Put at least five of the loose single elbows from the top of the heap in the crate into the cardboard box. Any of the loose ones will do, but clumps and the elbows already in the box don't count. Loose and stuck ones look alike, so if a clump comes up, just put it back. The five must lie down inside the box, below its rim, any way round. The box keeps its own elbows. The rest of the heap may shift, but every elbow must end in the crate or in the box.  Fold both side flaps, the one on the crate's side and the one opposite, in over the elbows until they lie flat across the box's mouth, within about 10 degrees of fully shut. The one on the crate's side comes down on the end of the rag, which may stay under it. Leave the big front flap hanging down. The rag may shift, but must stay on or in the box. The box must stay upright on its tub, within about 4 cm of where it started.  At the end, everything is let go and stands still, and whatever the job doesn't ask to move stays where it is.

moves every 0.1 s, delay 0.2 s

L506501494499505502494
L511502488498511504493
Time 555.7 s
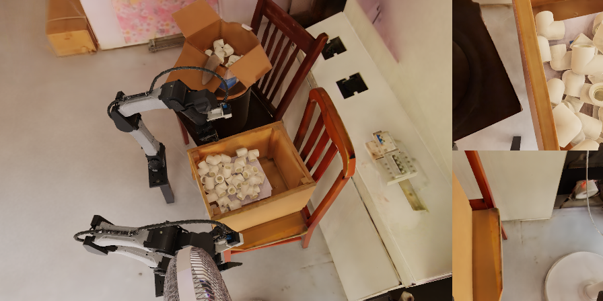C560 R511759314584553512514499401093 L490757426548587508517499401093

L524503479496518506482
L532503473494524507486
L543507467492530507472
L549512463490534508479
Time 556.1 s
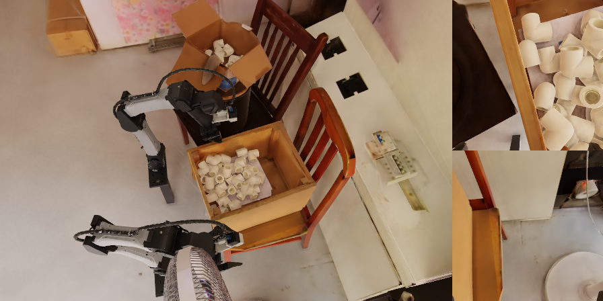C560 R511759314584553512514499401093 L496759422546589501507497400077

L551521463489534507478
L550527464489532507488
L538529470491526506494
L530525475492521504500
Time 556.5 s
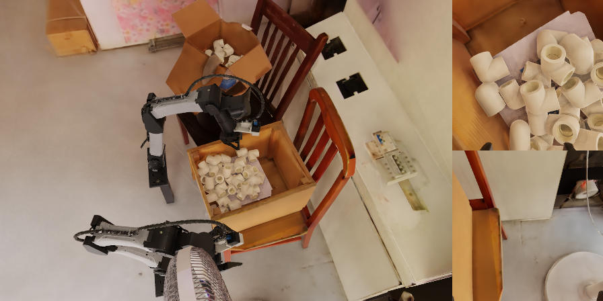C560 R511759314584553512514499401093 L514764412536591481478488403044

L516518482494514503500
L510511487496510502500
L504504491497506501500
L501500494497504500500
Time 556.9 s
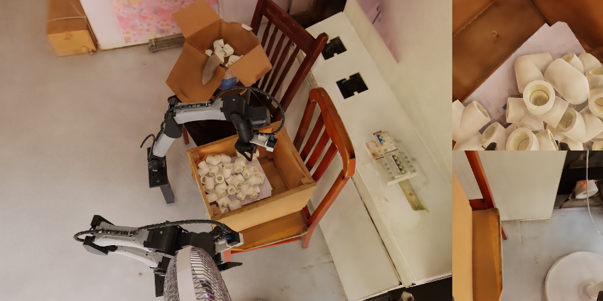C560 R511759314584553512514499401093 L525774405526592469462481410041

L498499495498503501500
L498499496498503501500
L498499496498502501500
L498499497
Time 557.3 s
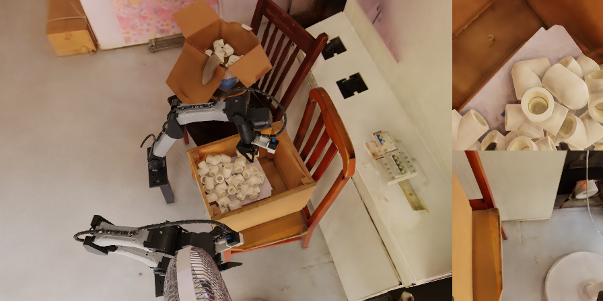C560 R511759314584553512514499401093 L526775405526591468459480411041

L497501497
L497501498
L498501499
hold
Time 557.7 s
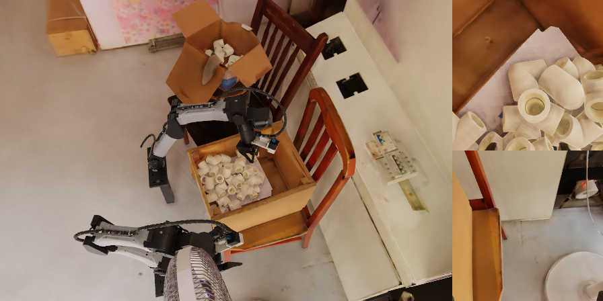C560 R511759314584553512514499401093 L526774404525591466458479412041

hold
hold
hold
hold
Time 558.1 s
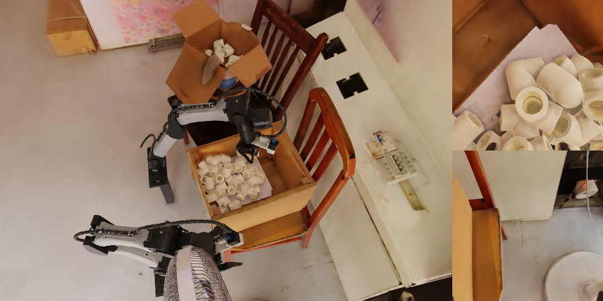C560 R511759314584553512514499401093 L526775404524591466458478412041

L502503497498502500500
L505507493495503500500
L507514491492504501500
L509521490491504501500
L509525491492503502500
L511524493494501501500
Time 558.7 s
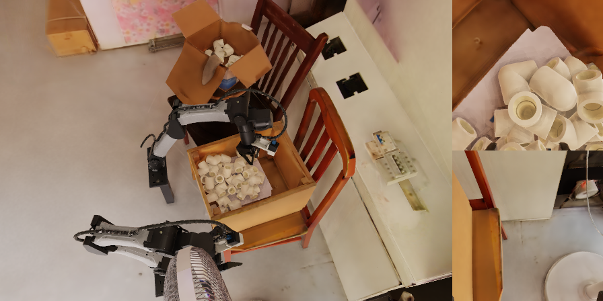C560 R511759314584553512514499401093 L526776401522589461456473414041

L511520494497500499500
L510518494
L507515494
L505512494499499499500
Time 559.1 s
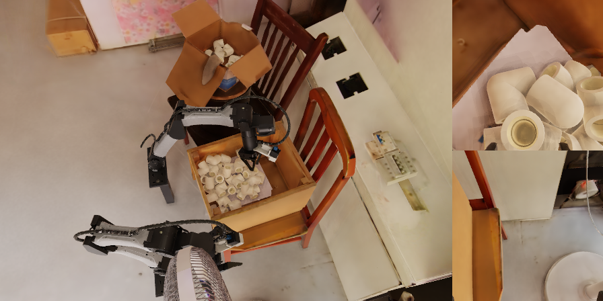C560 R511759314584553512514499401093 L527784399518588456455468417041

L503506495
L502501496
L501499498499499499495
L500499498499499500495
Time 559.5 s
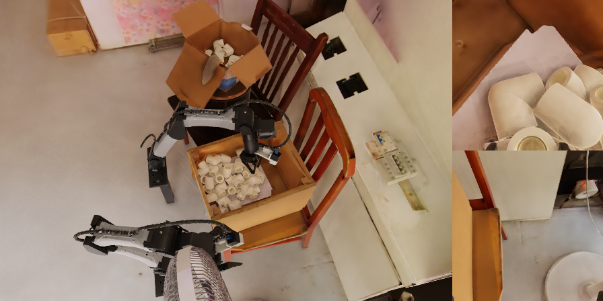C560 R511759314584553512514499401093 L529788398518588456454468417041

L500499498499499500490
L500499499499499500490
L500499500500499500490
L500499500500499500490
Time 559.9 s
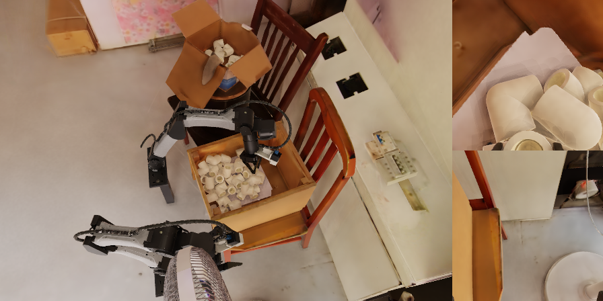C560 R511759314584553512514499401093 L529788398518588455454467417033

L500499500500499500495
L500499500500499499495
L500499500500500499495
L500499500500500499505
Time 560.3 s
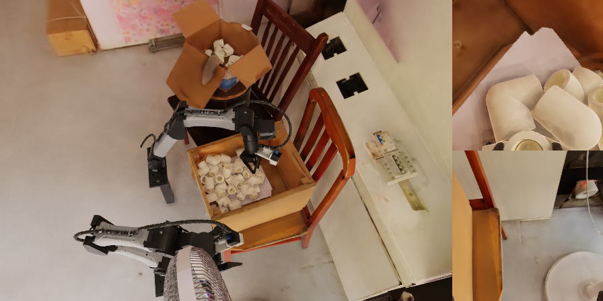C560 R511759314584553512514499401093 L529788398518588455455467417032

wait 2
L497495501501500501500
L494491502501500503500
L492481504501500503500
L492472506501500503500
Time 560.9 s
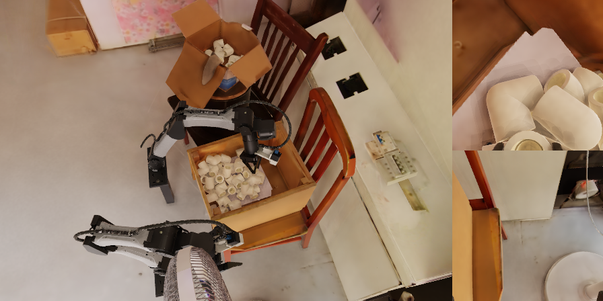C560 R511759314584553512514499401093 L529788398519588455455467417032

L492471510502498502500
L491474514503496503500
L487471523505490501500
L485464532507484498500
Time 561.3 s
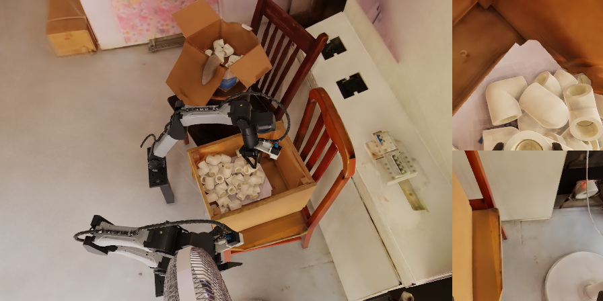C560 R511759314584553512514499401093 L528776398523586455454469417032

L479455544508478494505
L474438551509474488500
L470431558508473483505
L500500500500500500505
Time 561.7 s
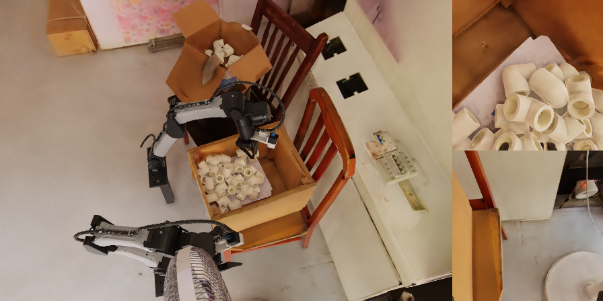C560 R511759314584553512514499401093 L525766405531588463465475410024

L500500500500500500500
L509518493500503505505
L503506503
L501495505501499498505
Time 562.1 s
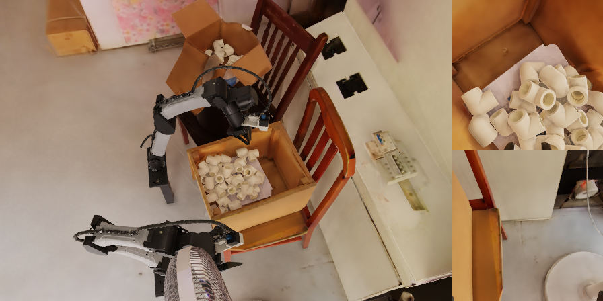C560 R511759314584553512514499401093 L521756410541585468471479406018

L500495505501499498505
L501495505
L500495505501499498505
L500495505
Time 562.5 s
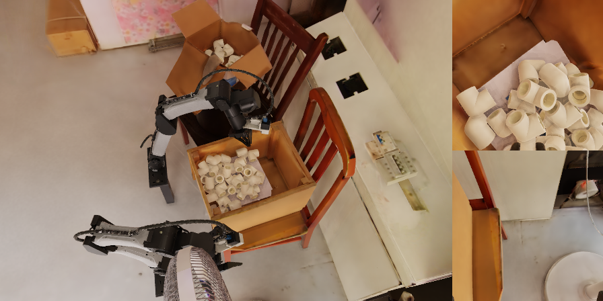C560 R511759314584553512514499401093 L521758410540586468471479407011

L500495505501499498505
L500495504500499498505
L500495502
L500497501500500499505
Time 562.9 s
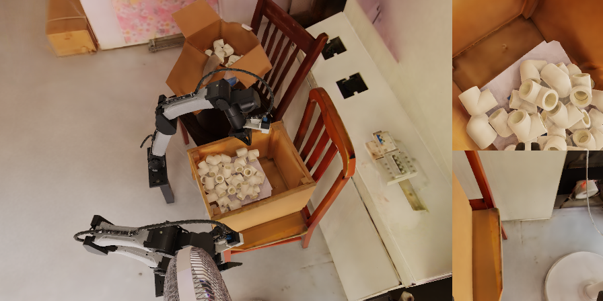C560 R511759314584553512514499401093 L522758411540586469472479406005

hold
L501501500500500500505
hold
L500502500
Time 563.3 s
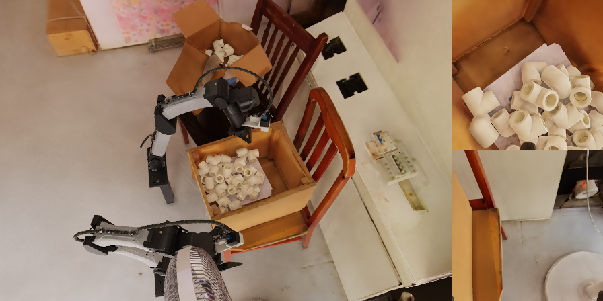C560 R511759314584553512514499401093 L522756411542585469472480406000

L499508497507510500525
L497514494514520498525
L496520489520529498525
L494526485523534499511
L494528483524537500515
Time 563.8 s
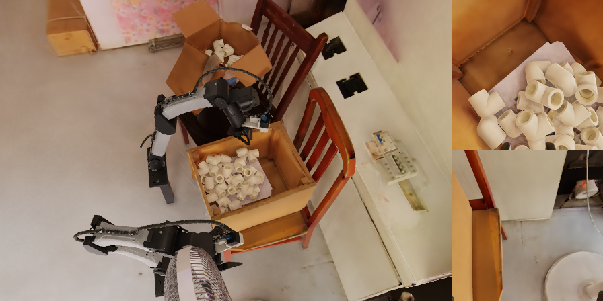C560 R511759314584553512514499401093 L522757411542586471464487408027

L494531485524537502510
L495532487524537503505
L496534487525537504500
L496533487525537504500
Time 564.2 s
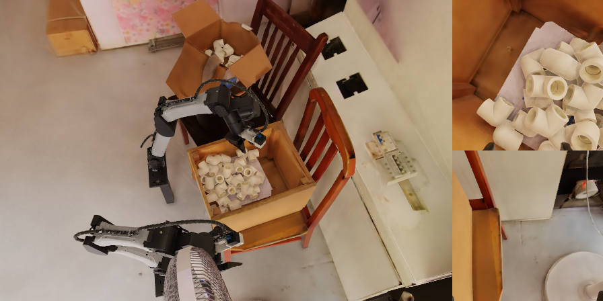C560 R511759314584553512514499401093 L520760407538590477435508425044

L496532487525538504500
L496530488525537504500
L496530489525537505500
L496530489525537506500
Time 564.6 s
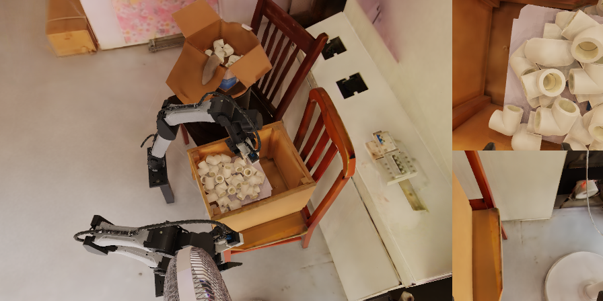C560 R511759314584553512514499401093 L519766403533593486414524456044

L496529489525537506500
L496526488522534506500
L495523487519530506500
L496519491514520506500
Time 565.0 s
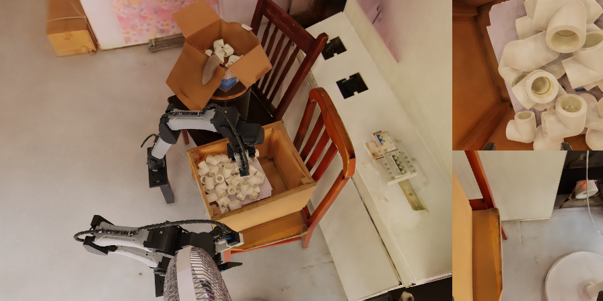C560 R511759314584553512514499401093 L520771399530595496405530494044

L496517495509512506500
L496514498506506506500
L496513498504504506500
L496513498503503506500
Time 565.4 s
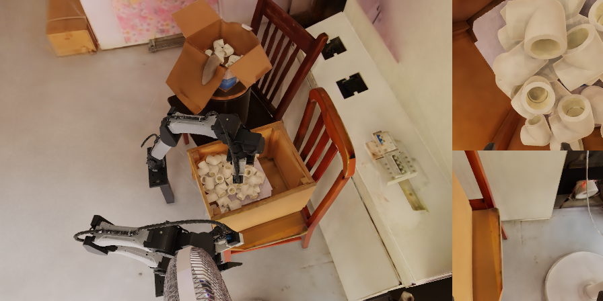C560 R511759314584553512514499401093 L520773397530595501406529516044

L495513497503502506500
L496512497502502506500
L496508498501501504500
L497503499
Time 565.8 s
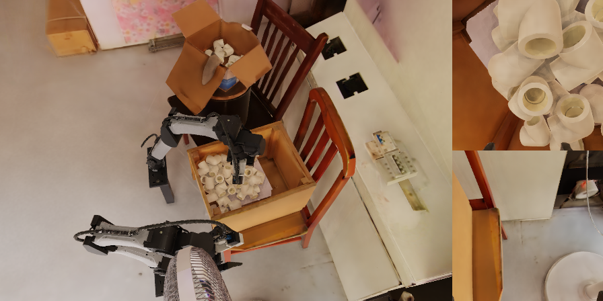C560 R511759314584553512514499401093 L519775397528596502405527518044

L497500500
L497500500
L497500500
L498500500
L498500500
L498500500
L498500500
L498500500
L498500500
L498499500
L498499500
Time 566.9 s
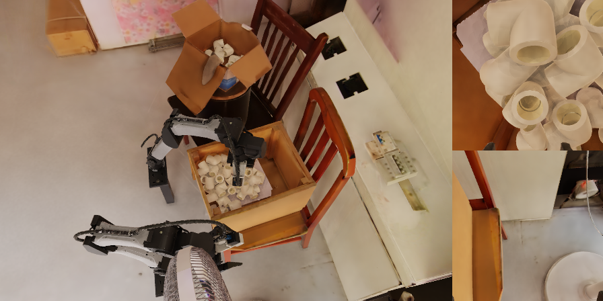C560 R511759314584553512514499401093 L519777397525597503405524519044

L499499500
L499498500
L499498500
L499498500
L499498500
L503503499500500498500
L508507498499500497500
L510514499499500496500
L516515497498500494500
L518515498498500493500
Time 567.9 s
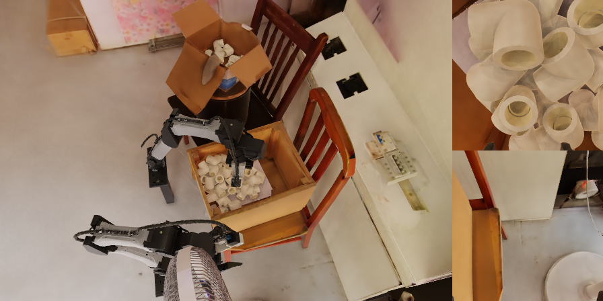C560 R511759314584553512514499401093 L517779397522598504404521520044

L520513497498500492500
L518510498498500492500
L516508498498500493500
L513505499499499495500
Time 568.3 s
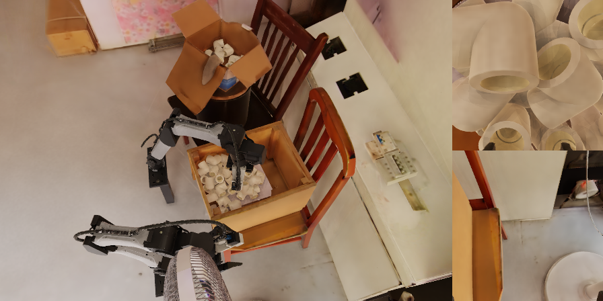C560 R511759314584553512514499401093 L518786397521598504404519520044

L513505500499499496500
L512505500499499496495
L512505500499499496495
L512505500499499497490
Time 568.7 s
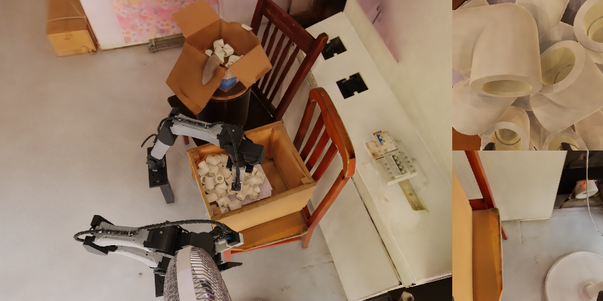C560 R511759314584553512514499401093 L518786397523597503405521521043

L510505500500499498490
L509505501500499498490
L509505501500499498490
L508505501500499499490
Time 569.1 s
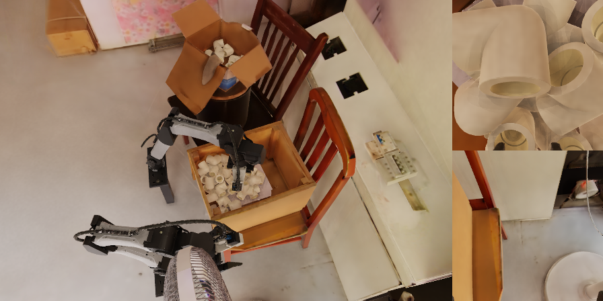C560 R511759314584553512514499401093 L519786396524597503405523520030

L505505502501499500490
L503506502501499500490
L503505502501500501491
L502505502501500501493
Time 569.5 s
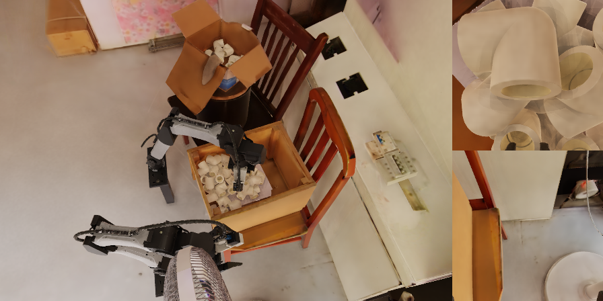C560 R511759314584553512514499401093 L520786396526597502405525520015

L502502502501500500495
L501500502500499500495
L500497500
L500496500
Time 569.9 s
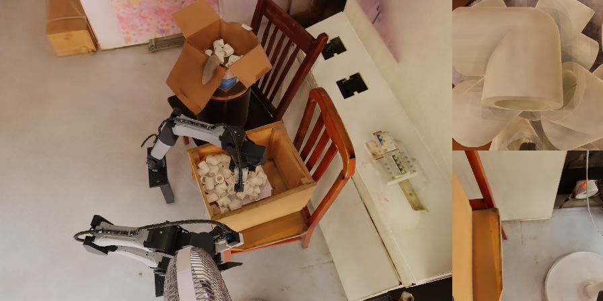C560 R511759314584553512514499401093 L521788396525597503405524520001

L500497500
L500497500
L500497500500500499505
L500497500
L500497499
L500497499
L500497499
L500497499
L500497499
L499498499
L499498499
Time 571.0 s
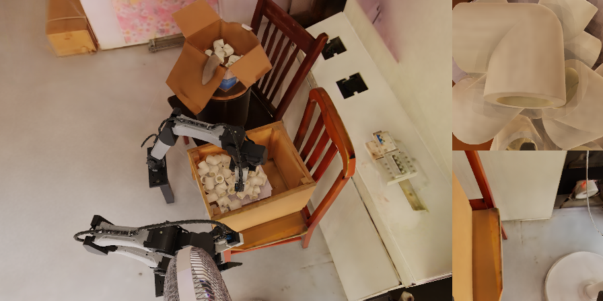C560 R511759314584553512514499401093 L521788397525597503405524520000

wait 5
L493492499499497502500
L488485499497494503500
L484482496491481505540
L481486493486470508540
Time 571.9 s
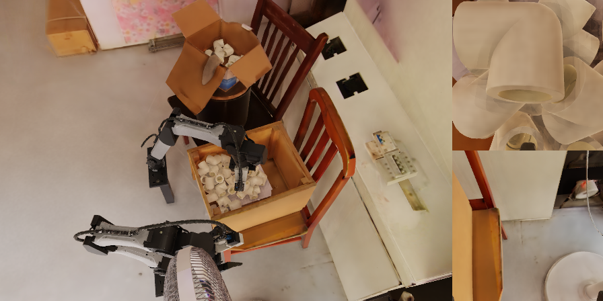C560 R511759314584553512514499401093 L521786397525597503405524519000

L481494491483463511538
L484501490481459512516
L485507491482458514508
L486509493482456516500
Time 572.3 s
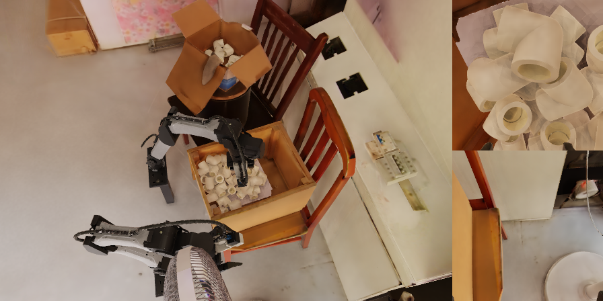C560 R511759314584553512514499401093 L518779395524597499403524496047

L489508494484460515500
L492507495486464514500
L495507496491475510500
L498507496494485507500
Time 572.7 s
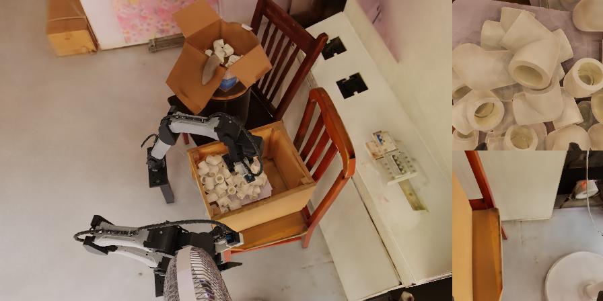C560 R511759314584553512514499401093 L513779393515598490412508453054

L499507497497492505500
L500507498498495504500
L500507499498497504500
L501507499498498504500
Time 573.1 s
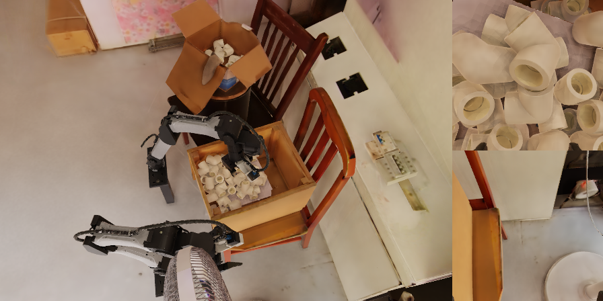C560 R511759314584553512514499401093 L512779392512598486420502440054

L501507499499499503500
L500505500
hold
hold
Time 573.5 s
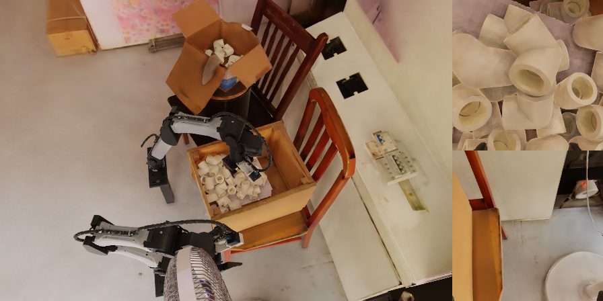C560 R511759314584553512514499401093 L512780392510598485422499438054

hold
L499499506500485502500
L500497512499470503500
L500496517498461504500
L500494519499458503500
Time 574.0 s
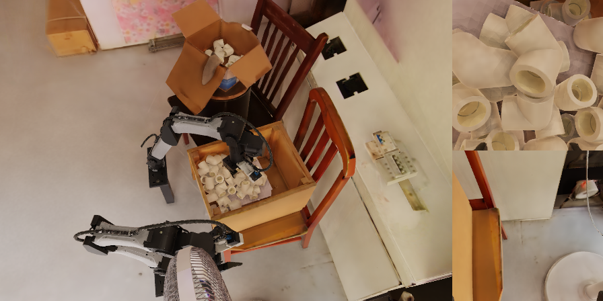C560 R511759314584553512514499401093 L512781392510598485423498436054

L499491520499458502500
L498488519499458501500
L497486520499458500500
L497485521499457499500
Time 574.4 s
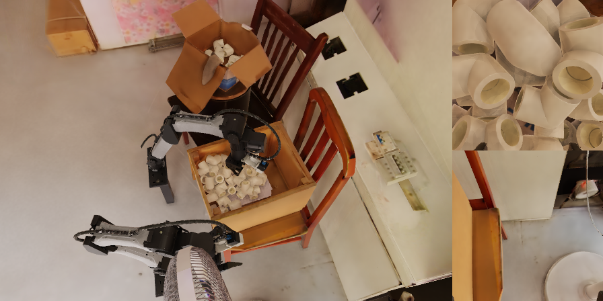C560 R511759314584553512514499401093 L513782396509599487458492410054

L497485521499458499500
L497486521499458499500
L497487520499463498505
L496488519500467498505
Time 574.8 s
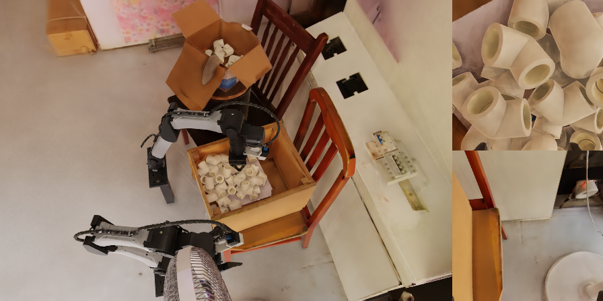C560 R511759314584553512514499401093 L513780401511599488497489401054

L497488515501478497500
L499489510501487496500
L499491507502493496500
L499492506502497496500
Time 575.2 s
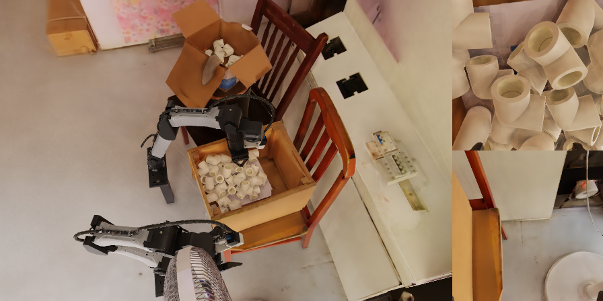C560 R511759314584553512514499401093 L513778405512599490525487404059

L500491505502498496500
L500491505503499496500
L501491505502499496500
L501493503502500497500
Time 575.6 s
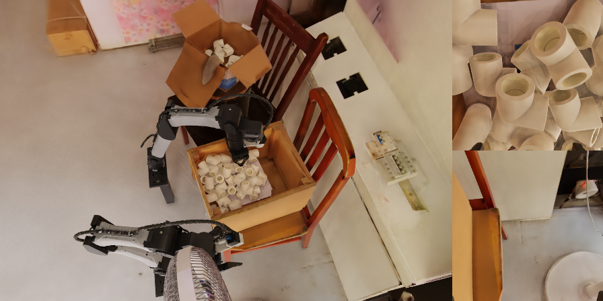C560 R511759314584553512514499401093 L512778405512599491530487405059

L502496502
L502499501
L502499499
L502499499
